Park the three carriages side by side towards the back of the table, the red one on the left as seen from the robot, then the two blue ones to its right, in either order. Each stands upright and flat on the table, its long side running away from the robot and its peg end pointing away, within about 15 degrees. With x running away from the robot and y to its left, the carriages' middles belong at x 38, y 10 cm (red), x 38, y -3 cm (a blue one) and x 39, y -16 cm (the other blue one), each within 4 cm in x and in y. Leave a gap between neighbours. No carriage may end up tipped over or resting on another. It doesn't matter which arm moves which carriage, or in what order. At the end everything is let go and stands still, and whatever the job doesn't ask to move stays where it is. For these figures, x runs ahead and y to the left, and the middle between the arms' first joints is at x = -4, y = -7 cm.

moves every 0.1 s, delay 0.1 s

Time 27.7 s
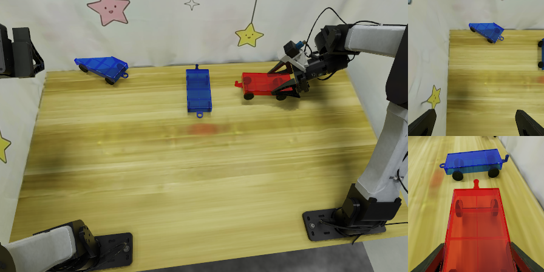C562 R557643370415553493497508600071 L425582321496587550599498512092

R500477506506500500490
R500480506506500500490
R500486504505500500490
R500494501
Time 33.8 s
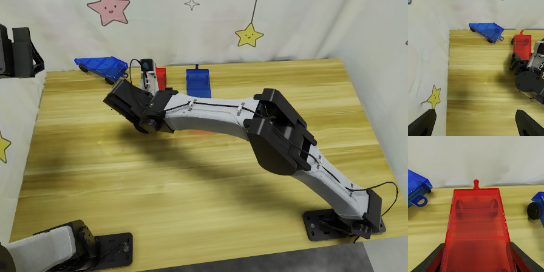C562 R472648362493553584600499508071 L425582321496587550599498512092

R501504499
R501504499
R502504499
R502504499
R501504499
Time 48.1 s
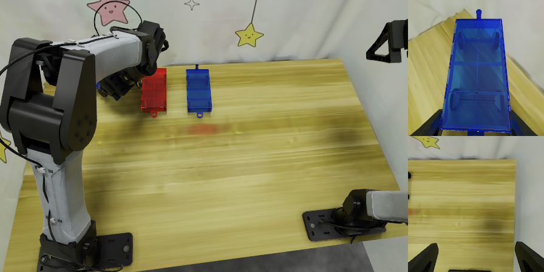C562 R598585344490589544599504515092 L441644363437572528546506588071

L505477489506499499490
L505478490506499499490
L505479490506500500490
L505479491506500500490
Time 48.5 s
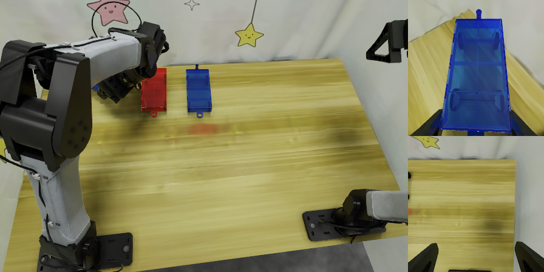C562 R598585344490589544599504515092 L442642360437573528546505589071

L505479491505500500490
L504479494505499500490
L503480496506499500490
L503481498506499500490
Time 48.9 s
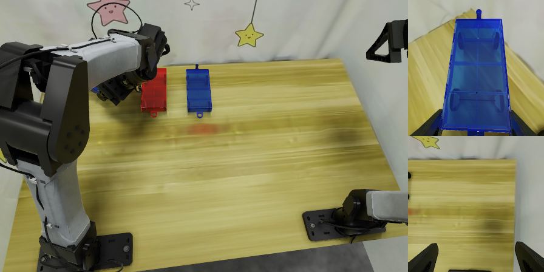C562 R598585344490589544599504515092 L442641358437573528546505589071

L503482498506500500490
L503481499506500500490
L503481498505500500490
L502483500505500500490
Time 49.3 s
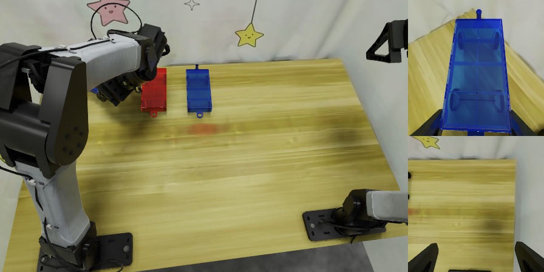C562 R598585344490589544599504515092 L443640358438573529546504589071

L501490500503499501490
L499497500
hold
hold
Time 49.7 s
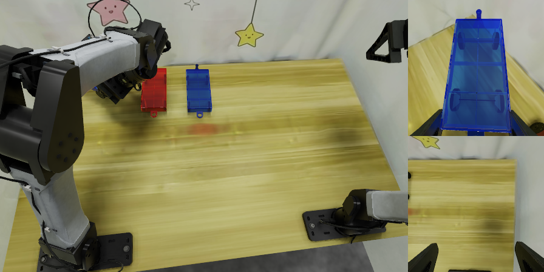C562 R598585344490589544599504515092 L443636357437572531545501589071

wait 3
L501501501
L501501501
L501501502
L501501502
L500501502
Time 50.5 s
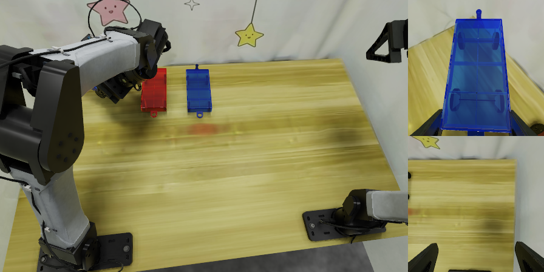C562 R598585344490589544599504515092 L443636357437571531545501589071

L500502501
L500503500
L500502500
hold
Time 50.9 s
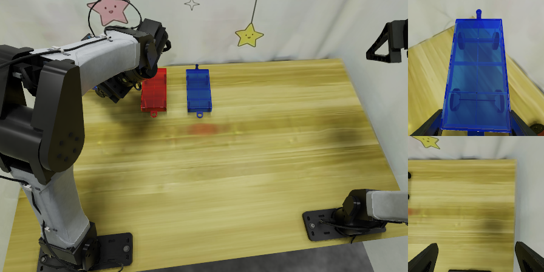C562 R598585344490589544599504515092 L443636357437571531545501589071

hold
hold
L516485500500506500490
L533469499500511500490
L545470501501514499490
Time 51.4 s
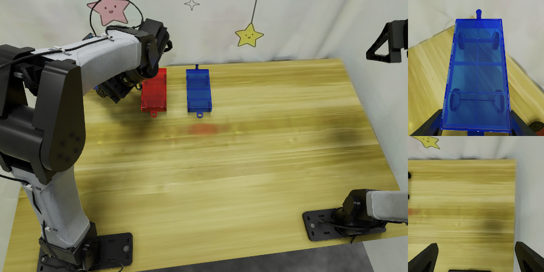C562 R598585344490589544599504515092 L445635357437571531547503588071

L547475502503515498490
L543482500503515498490
L531486498502511499490
L532487498501512498490
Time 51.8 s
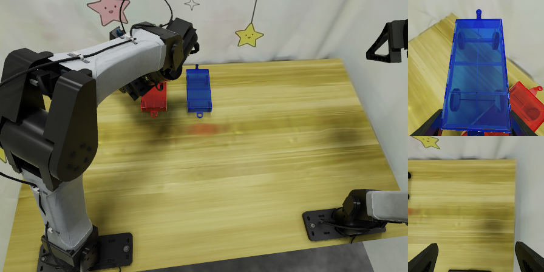C562 R598585344490589544599504515092 L461631357443571541561503579071

L536487500502513498490
L542488500502515498490
L535490500502512498490
L535492500501512498490
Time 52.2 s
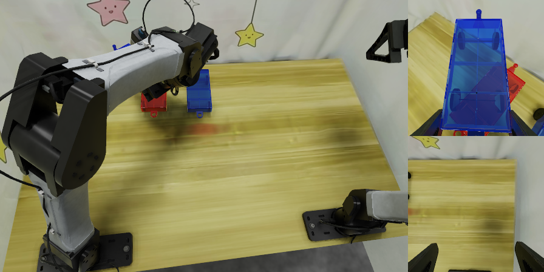C562 R598585344490589544599504515092 L472629357449571549571503571071

L538494501500513498490
L545496501500515498490
L537501500499513499490
L536504499498513499490
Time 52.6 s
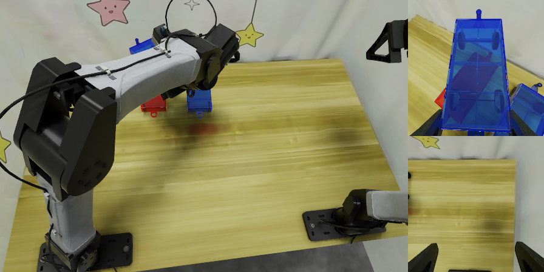C562 R598585344490589544599504515092 L485627357456570557579500561071

L538503499498513499490
L545502500498515499490
L538501499498513499490
L538502499498514499490
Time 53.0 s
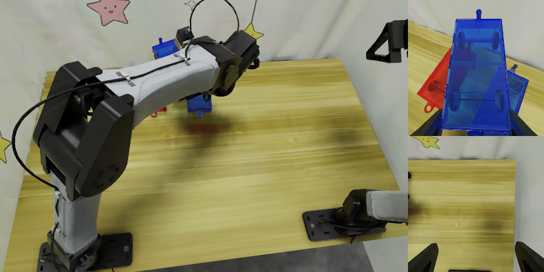C562 R598585344490589544599504515092 L497627357463570561586501550071

L539502500498514499490
L546502499498516499490
L538503498498514499490
L538504498497514499490
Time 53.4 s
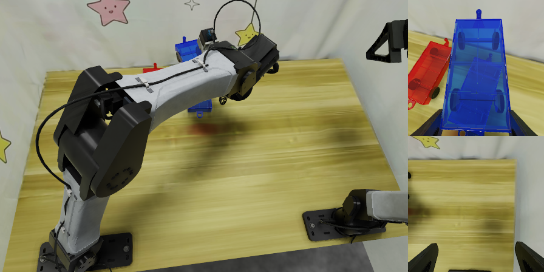C562 R598585344490589544599504515092 L509627357472570566592501538071

L540505499497514500490
L546505499498516500490
L538506497498514500490
L535514497498513500490
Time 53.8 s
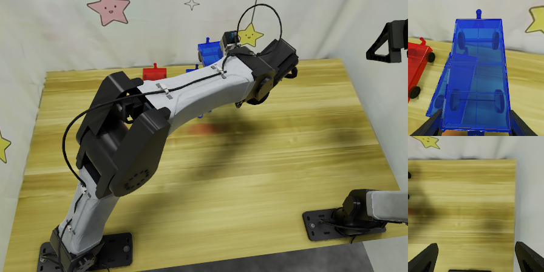C562 R598585344490589544599504515092 L521628357480570569597501526071

L534521499498513499490
L536527499498513500490
L528524496496512501490
L518524496497509500490
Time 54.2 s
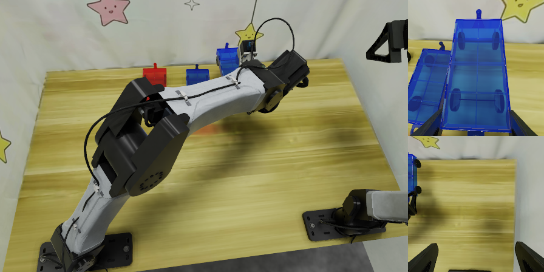C562 R598585344490589544599504515092 L531634357488570570599501516071

L511521499498506499490
L505524498498504500490
L500530495496503502490
L499532493495503503490
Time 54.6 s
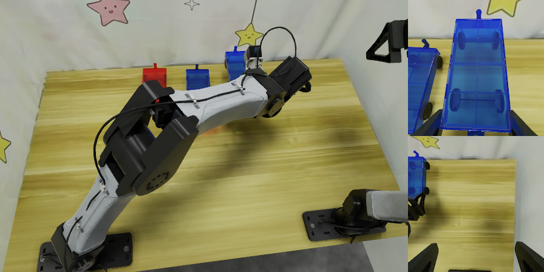C562 R598585344490589544599504515092 L536638358493569572599498512071

L499528493496503502490
L500523494496503502490
L500521494496503502490
L501521494496503502490
